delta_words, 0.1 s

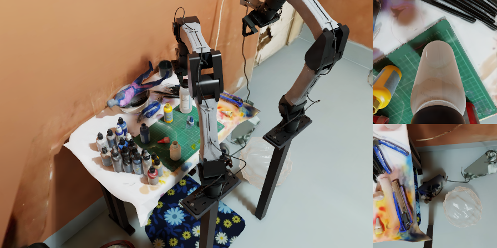R 248 716 1132, -30 90 33, 74 0 67, 92. L -2 864 1003, -2 100 0, 96 2 27, 39. Camera 1018, 0 74 67, 100 0 0

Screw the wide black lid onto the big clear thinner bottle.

R right 0 L right 3 down 17 near 4 tipnear 2 cw 27 tipright 1 close 12
